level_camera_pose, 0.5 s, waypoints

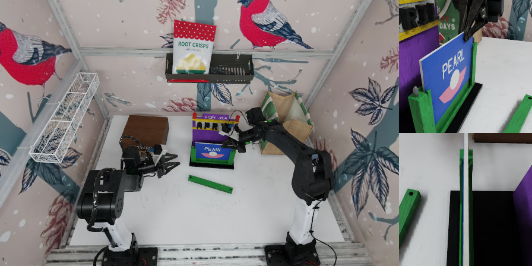R 127 757 544, -78 63 6, 7 -2 100, 4. L -84 763 469, 94 10 33, 33 -3 -94, 35. Camera 919, 2 78 63, 100 -2 0
R532689386422563506507498600004 L479691367594510533533497406035

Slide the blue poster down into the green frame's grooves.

R532696386423564505507500600000
